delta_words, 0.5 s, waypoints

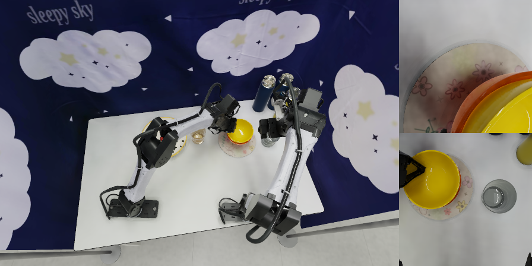R 263 673 381, -6 89 46, 99 1 13, 91. L 138 870 493, 41 88 23, 87 -32 -37, 15. Camera 937, 0 88 47, 100 0 0

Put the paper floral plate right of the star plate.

R right 0 tipaway 0 open 1 L left 9 down 12 near 3 tipnear 1 tipleft 1 close 4
